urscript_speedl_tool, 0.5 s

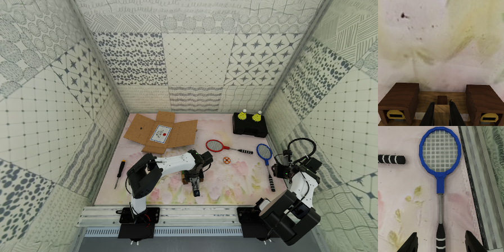R 510 756 305, 7 83 56, 99 1 -14, 52. L 28 821 265, 0 100 -6, -99 -1 -14, 16. Camera 859, 0 77 63, 100 0 0

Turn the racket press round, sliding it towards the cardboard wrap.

speedl(in_tool([0.000, 0.000, 0.000, 0.00, 0.00, 0.00]), a=5) # right
rq_move(109) # right
speedl(in_tool([0.002, 0.000, -0.001, 0.01, 0.00, -0.01]), a=5) # left
rq_move(255) # left
